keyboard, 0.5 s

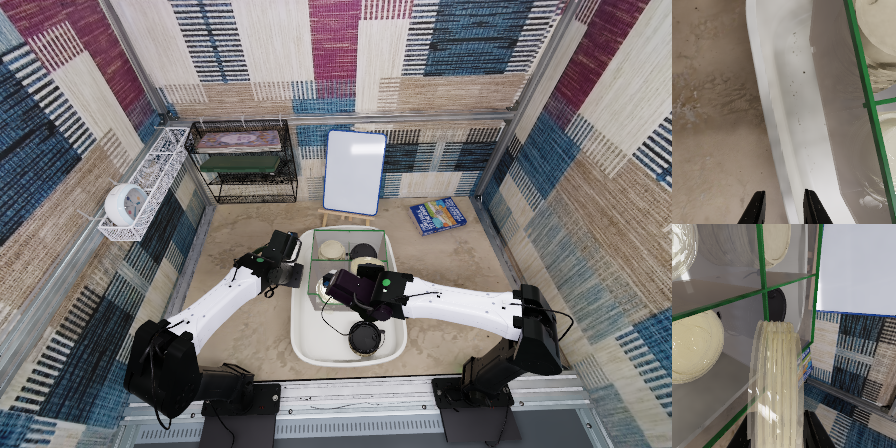R 75 677 400, 7 57 82, 5 -82 57, 24. L -148 753 438, 10 88 47, 98 0 -22, 25. Camera 891, -2 77 64, 100 2 0

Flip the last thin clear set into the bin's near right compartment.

R> d3 f33 w2 e2 x14 L> f1 s1
